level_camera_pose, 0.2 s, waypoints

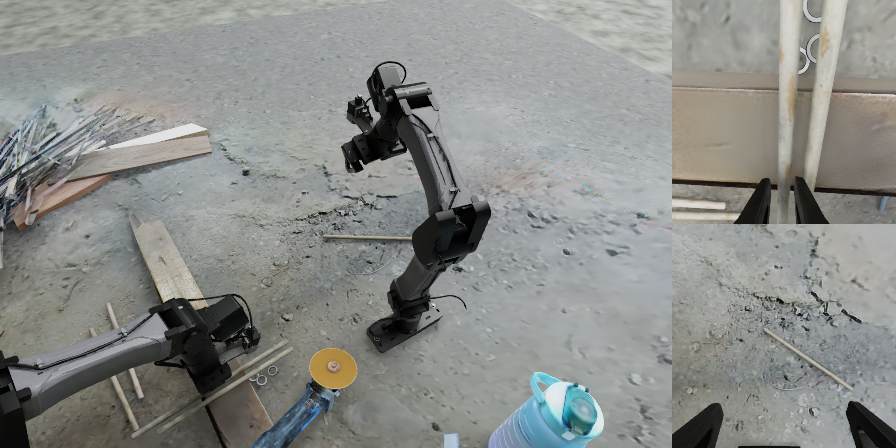R 70 556 704, -26 87 42, 85 0 53, 92. L -257 808 286, -2 100 0, 60 1 -80, 19. Camera 902, 0 74 67, 100 0 0
R518639426474587542585500553092 L436702322498600500560501420019

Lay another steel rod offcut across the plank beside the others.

L426697322498600498576500435033
